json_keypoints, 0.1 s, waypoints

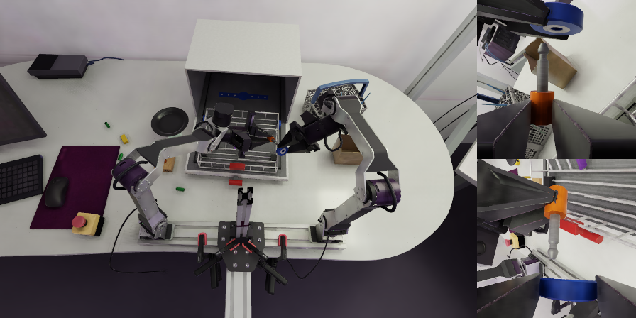R 232 -132 229, -14 76 -64, 0 -64 -77, 40. L 283 -87 212, 14 -94 -30, -51 19 -84, 16. Camera -188 14 920, 48 0 -88, 2 -100 1
{"right": {"points": [249.4, -222.7, 304.9, 232.0, -112.6, 251.5, 232.2, -150.8, 205.8]}, "left": {"points": [266.1, 26.4, 248.6, 274.1, -83.1, 197.0, 292.8, -90.1, 227.6]}}

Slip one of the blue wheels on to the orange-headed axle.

{"right": {"points": [253.3, -211.9, 308.2, 233.8, -113.4, 241.8, 233.7, -125.9, 226.2]}, "left": {"points": [268.9, 25.6, 250.3, 279.8, -85.5, 205.1, 289.5, -89.6, 222.0]}}
